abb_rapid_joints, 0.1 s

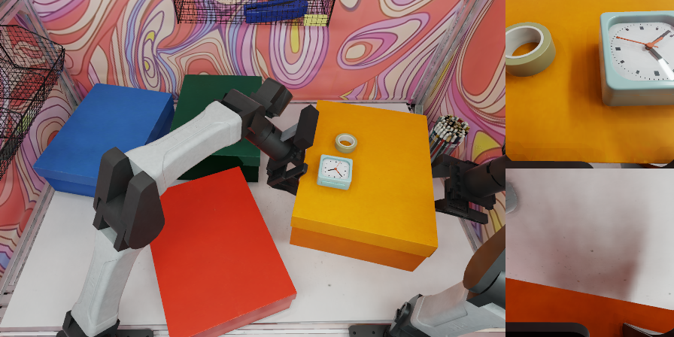R joints -34 86 77 -76 -20 69, 264 -368 189, 25 25 -94, -95 25 -19, 71. L joints -42 127 121 -55 43 52, 316 -108 163, -21 -74 -64, -96 27 0, 70. Camera -110 3 768, 60 -1 -80, -2 -100 1
T_ROB_R: MoveAbsJ [-34.2,86.2,76.5,-76.4,-20.2,69.3], vmax, fine, tool0;
T_ROB_R: g_MoveTo 71.3;
T_ROB_L: MoveAbsJ [-42.2,127.4,121.4,-55.4,43.4,51.6], vmax, fine, tool0;
T_ROB_L: g_MoveTo 70.3;

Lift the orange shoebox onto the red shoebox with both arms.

T_ROB_R: MoveAbsJ [-33.3,84.7,76.6,-77.5,-27.2,70.3], vmax, fine, tool0;
T_ROB_R: g_MoveTo 71.5;
T_ROB_L: MoveAbsJ [-43.6,126.1,123.1,-55.5,46.7,51.9], vmax, fine, tool0;
T_ROB_L: g_MoveTo 71.0;
